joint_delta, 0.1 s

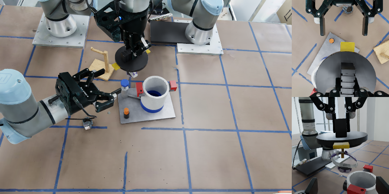R joints 88 -54 73 -32 -42 -169, 483 -61 252, -62 77 -14, 78 63 -3, 88. L joints -117 -98 -82 -89 90 23, 432 -2 329, 0 0 -100, -77 -64 0, 21. Camera 861 -7 811, -49 8 -87, 1 100 9

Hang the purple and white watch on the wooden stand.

R536454576460550551500 L500500500500500500479
